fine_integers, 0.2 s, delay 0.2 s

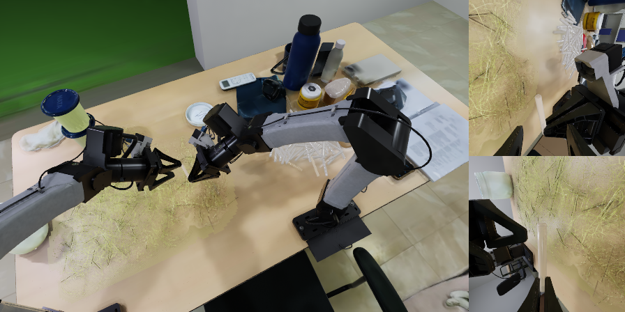R 224 -30 123, -1 82 -58, -2 -58 -81, 7. L 261 8 142, -1 -82 -58, 2 -58 82, 46. Camera -107 -8 742, 48 -21 -85, -42 -91 -1
22365,-3049,12341,-21888,132,173,652,26121,839,14241,21860,192,-177,4554

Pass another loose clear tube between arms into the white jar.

22356,-3057,12325,-21891,134,177,0,26167,-527,12820,21823,1358,-706,4576
